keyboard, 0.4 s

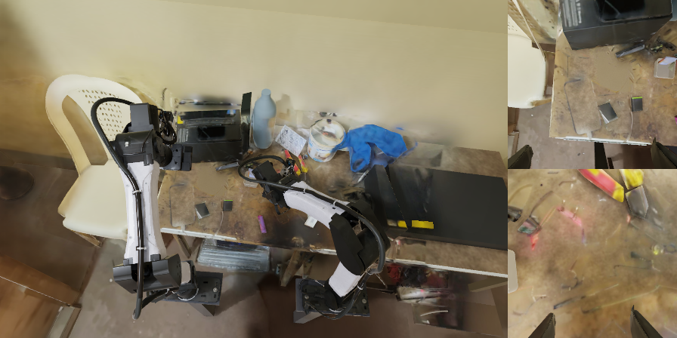R 114 898 472, 17 84 51, 93 2 -36, 55. L -214 667 446, 3 88 48, 100 -1 -5, 92. Camera 970, 2 85 53, 100 -2 0

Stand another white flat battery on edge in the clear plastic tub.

R> d42 r1 s31 k15 e3 j6
